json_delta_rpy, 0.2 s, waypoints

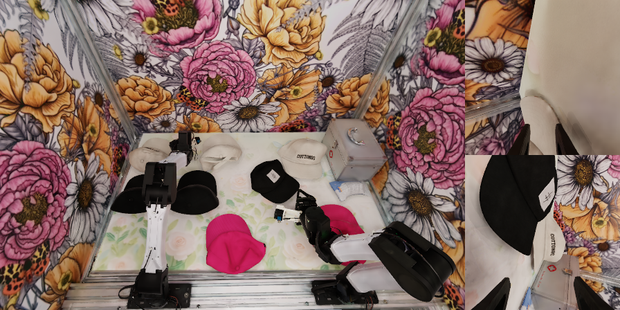R 307 -203 81, 95 4 -31, 31 3 95, 69. L 651 351 29, 72 51 -48, -40 -27 -88, 27. Camera -133 58 866, 65 0 -76, -2 -100 -1

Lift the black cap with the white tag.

{"right": {"position": {"x": 7.1, "y": 0.9, "z": -4.9}, "rotation": {"roll": 0.2, "pitch": -0.2, "yaw": 0.2}, "grip": 0.75}, "left": {"position": {"x": -9.6, "y": -5.7, "z": 4.0}, "rotation": {"roll": 0.4, "pitch": 0.0, "yaw": 0.1}, "grip": 0.30}}
